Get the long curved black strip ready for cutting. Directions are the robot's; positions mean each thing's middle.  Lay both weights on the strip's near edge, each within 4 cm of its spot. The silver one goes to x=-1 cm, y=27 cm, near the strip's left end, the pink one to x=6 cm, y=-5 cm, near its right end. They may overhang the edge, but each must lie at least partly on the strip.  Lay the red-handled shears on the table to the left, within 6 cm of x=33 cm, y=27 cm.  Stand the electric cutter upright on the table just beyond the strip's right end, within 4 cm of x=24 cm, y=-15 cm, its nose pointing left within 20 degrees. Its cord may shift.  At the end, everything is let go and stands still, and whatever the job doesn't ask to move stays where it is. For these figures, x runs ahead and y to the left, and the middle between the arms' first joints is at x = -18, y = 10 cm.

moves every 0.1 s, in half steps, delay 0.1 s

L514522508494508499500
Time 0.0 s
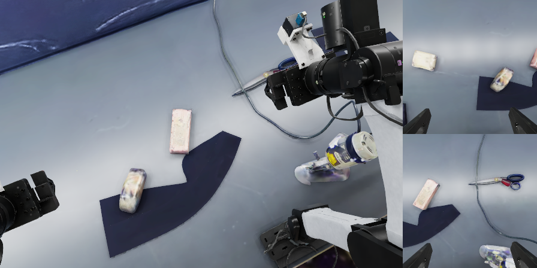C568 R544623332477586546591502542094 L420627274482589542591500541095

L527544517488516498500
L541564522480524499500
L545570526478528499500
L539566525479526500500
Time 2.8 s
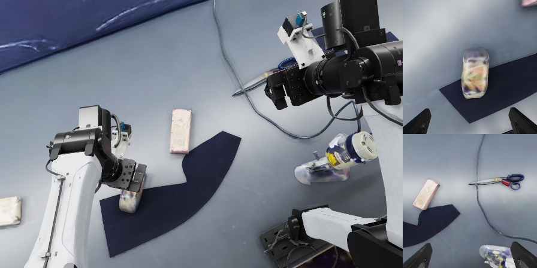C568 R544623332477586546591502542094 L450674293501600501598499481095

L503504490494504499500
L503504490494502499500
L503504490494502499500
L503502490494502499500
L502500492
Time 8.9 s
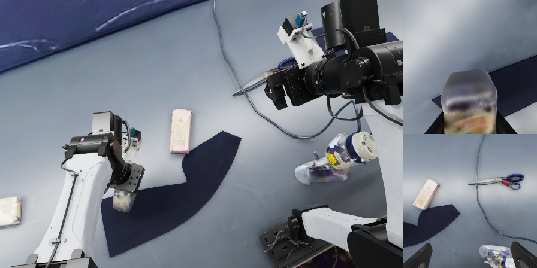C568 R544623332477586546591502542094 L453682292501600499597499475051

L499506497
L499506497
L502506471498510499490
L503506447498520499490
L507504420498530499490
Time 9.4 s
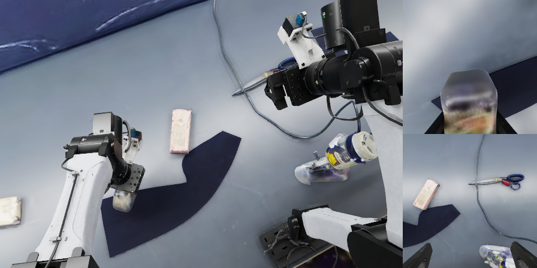C568 R544623332477586546591502542094 L453683291501600498596499473051

L508492404503536499490
L506482421507536499490
L505486423507538499490
L505494423504540500490
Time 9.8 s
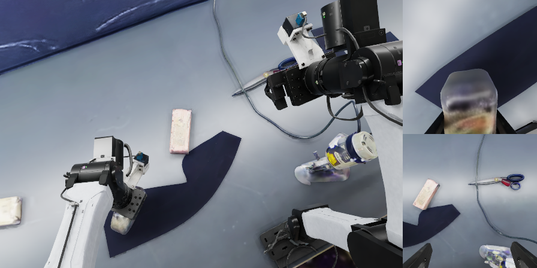C568 R544623332477586546591502542094 L454684277501600496591498459051

L504500425503536499490
L504508420500540500490
L504514425500540500490
L502516440500534500490
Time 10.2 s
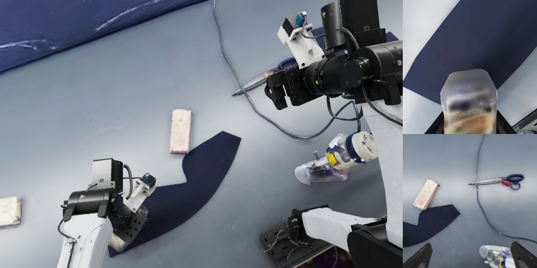C568 R544623332477586546591502542094 L456685266500600498582499443051

L500526457500522500490
L497530476501512498490
L497536485503506499490
L496524491
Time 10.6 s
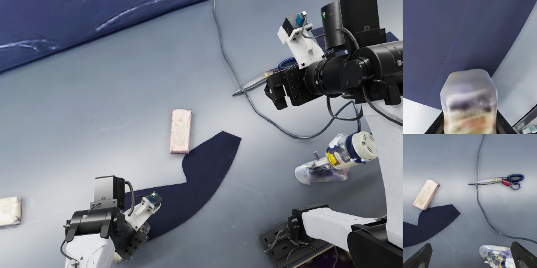C568 R544623332477586546591502542094 L456689259500600497575498434051

L497520496
L497516501
L497520501
L497520496
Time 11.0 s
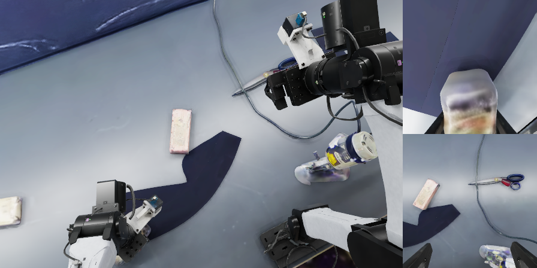C568 R544623332477586546591502542094 L456692258500600498574499433051

L497520496
L497522496
L497522496
L498518495498500499528
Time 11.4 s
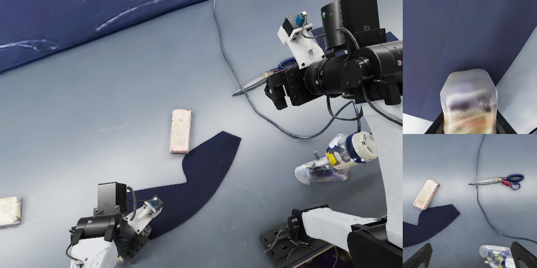C568 R544623332477586546591502542094 L456695258500600499574500433051

L498512495498500499528
L499512493496500498525
L498512490
L499512488
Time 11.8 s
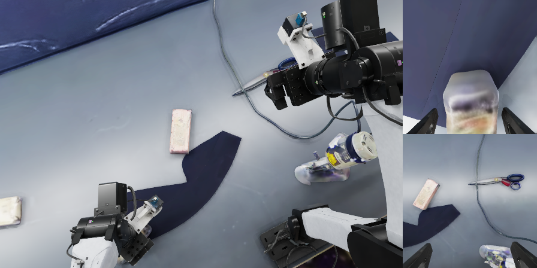C568 R544623332477586546591502542094 L456695259499600500574501433078

L499512488
L499512488
L501512489
L502510488
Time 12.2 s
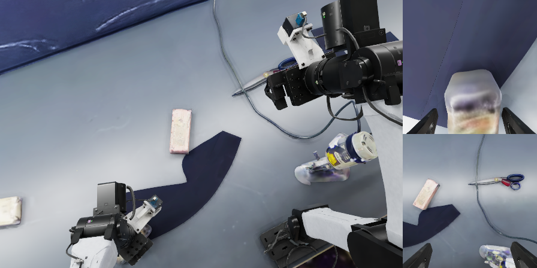C568 R544623332477586546591502542094 L456695259499600500574500433078

L503506490
L504504493
L504500497
hold
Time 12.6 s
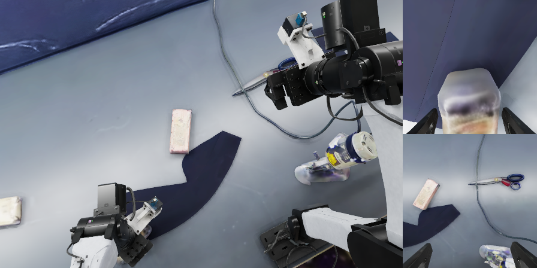C568 R544623332477586546591502542094 L456696258500600498574499433078

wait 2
R497516519503514499500 L503474499
R495530538504528497500 L503450499
R492540553505538498500 L499420502505492498500
R494534562510544498500 L498400508510486498500
R497526562512544499500 L497402501509480496500
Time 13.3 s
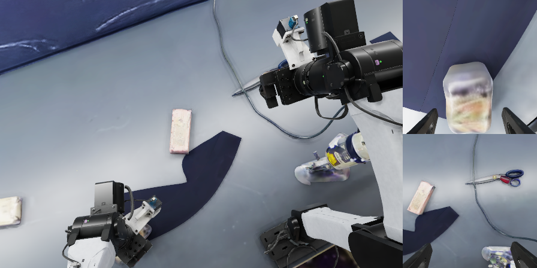C568 R543629335483587546594501534094 L456690258500600499575499433078

R498524563514544499494 L482412488507474495506
R499522561514544499494 L465420481506470494506
R498524558514544499500 L458422482508470493500
R498524558514544499500 L453422486510474494506
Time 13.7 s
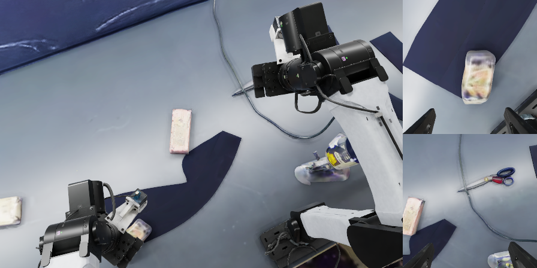C568 R542635343494586551599498516089 L451677258502600505583501445083

R498526558513544498500 L452424488513476493506
R499526556513544498500 L450426487513478493500
R501526557513544498495 L449428489513480493505
R500526555514544499495 L447428490514482494505
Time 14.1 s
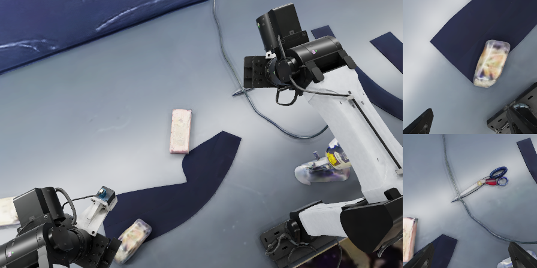C568 R541641351505585553600496497088 L441667256503599511592502461090

R501526553514544499500 L446434491513482493500
R501526553515544497500 L443440492514482491500
R504524552514544496500 L440442493515482492500
R504520552515542497500 L439446495515484492500
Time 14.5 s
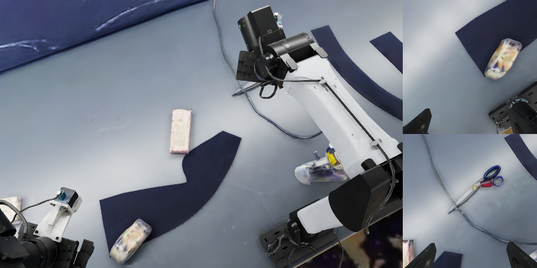C568 R540648358517583553597494478085 L430657254504598518597501476094

R504514552517542498495 L437446496516484495500
R506510553520544497495 L434450496516482495500
R505508550518542496500 L434452496516482495500
R510518553518548496500 L459464501514490496500
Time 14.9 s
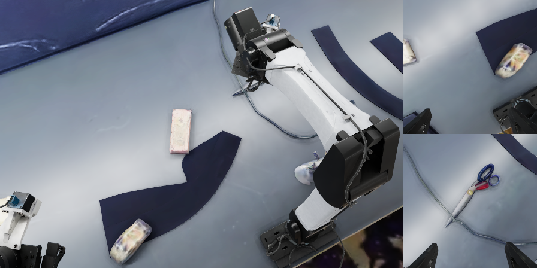C568 R541655365528582551592493460080 L418650252503597525599499490094

R516528556516552495500 L484476505510498498500
R523536555515558492500 L503484506505504498500
R530542550514560491500 L505486507
R540542544515562490500 L501486507
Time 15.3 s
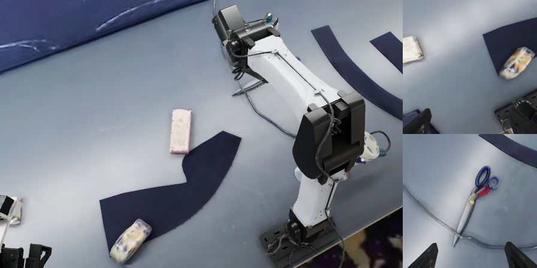C568 R541662374540579547580495441080 L414648251504596527600498493094

R546540538513562489500 L499486506
R553538533513558489500 L499490506
R552532526510552490500 L500494504
R549526515507546488500
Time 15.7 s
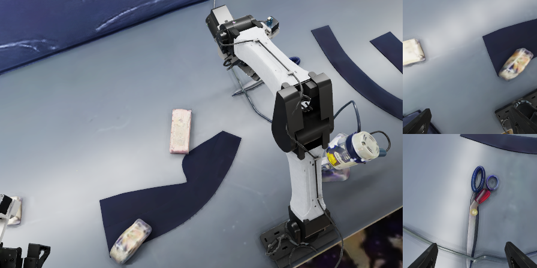C568 R544671383552576539561499421080 L414647252504596529600498492094

R537510504504532488500
R532506499502526488500
R532504495500522487500
R531506501502520488500
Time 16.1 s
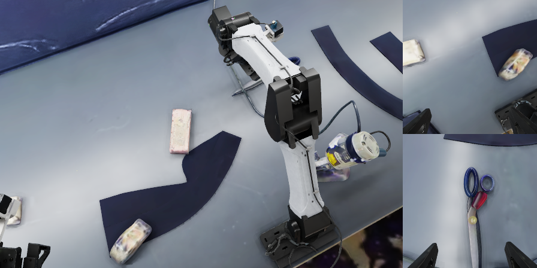C568 R548675385558575532548501412080 L414647252504596529600498492094

R532510499500520487500
R531508496498518487500
R528506499498516487500
R527504496498516487500
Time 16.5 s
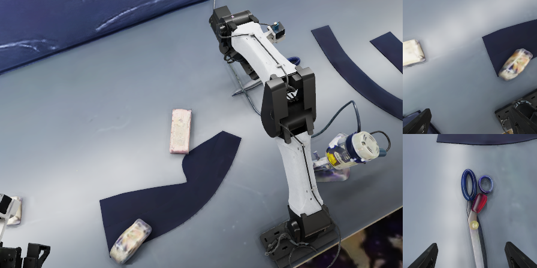C568 R550678387560574529541502409080 L414647252504596529600498492094

R528504494498514487500
R525502491496510486500
R523498487496508486500
R519494490496504486500
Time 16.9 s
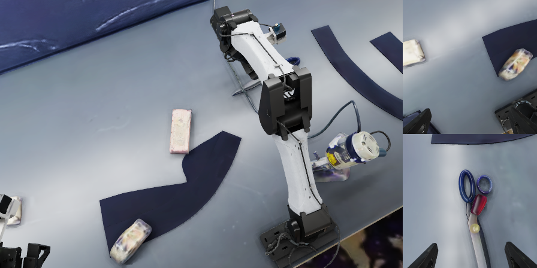C568 R551680388562574526536503407080 L414647252504596529600498492094

R518492492495504488500
R518492492495502488500
R518494492495502488500
R516496491497502489500
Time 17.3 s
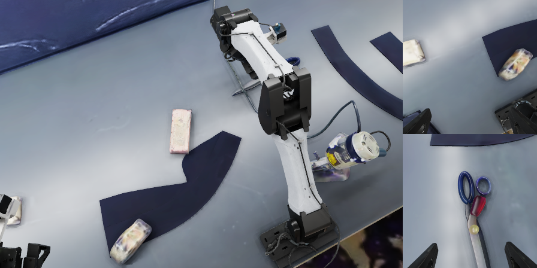C568 R552679388563573525535502406080 L414647252504596529600498492094

R511498492498502492500
R506502497
R504504497
hold
